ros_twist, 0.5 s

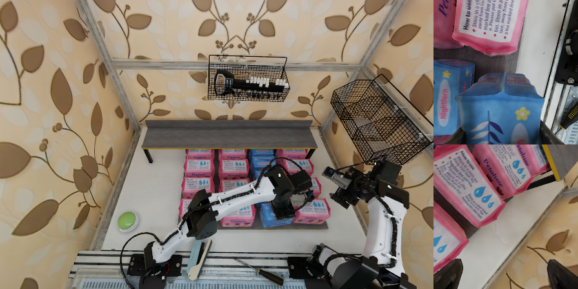R 248 -403 201, 59 1 -81, 67 -57 48, 93. L 166 -180 140, -1 -29 -96, -99 -16 5, 57. Camera -123 69 882, 64 1 -77, 1 -100 0

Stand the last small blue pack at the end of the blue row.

right_twist: {linear: {x: 0.078, y: 0.042, z: 0.019}, angular: {x: 0.28, y: -0.26, z: -0.43}}
right_gripper: {position: 0.093}
left_twist: {linear: {x: 0.012, y: 0.004, z: -0.062}, angular: {x: 0.10, y: -0.04, z: -0.14}}
left_gripper: {position: 0.017}
